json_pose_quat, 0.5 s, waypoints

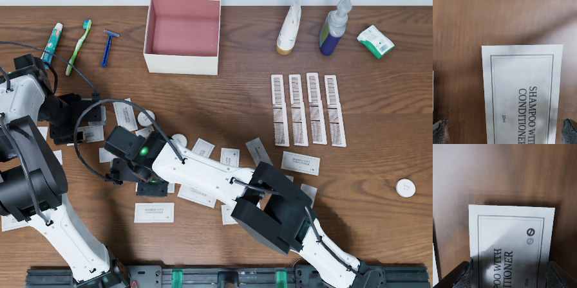R 230 182 23, 0 18 -98, 100 -2 0, 46. L 370 373 24, 4 -16 -99, -99 -17 -2, 69. Camera 30 35 891, 32 -1 -95, 0 -100 1
{"right": {"position": [0.230, 0.182, 0.023], "rotation": [0.063, -0.712, -0.696, -0.063], "gripper": 0.046}, "left": {"position": [0.370, 0.373, 0.024], "rotation": [0.047, 0.761, -0.644, 0.069], "gripper": 0.069}}

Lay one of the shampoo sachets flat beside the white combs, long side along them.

{"right": {"position": [0.249, 0.155, 0.072], "rotation": [0.054, -0.794, -0.602, -0.065], "gripper": 0.041}, "left": {"position": [0.360, 0.369, 0.011], "rotation": [0.059, 0.764, -0.639, 0.061], "gripper": 0.068}}
